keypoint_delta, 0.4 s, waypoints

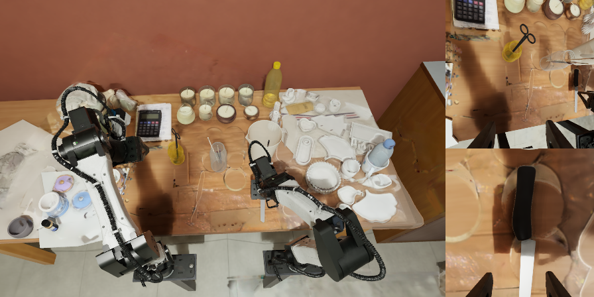R 129 943 389, -4 94 34, 100 4 -1, 49. L -259 675 404, 26 83 49, 95 -30 0, 49. Camera 1000, -2 85 52, 100 2 0

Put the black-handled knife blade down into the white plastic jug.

R500503501506496516515490514 L500500500504499500496502500
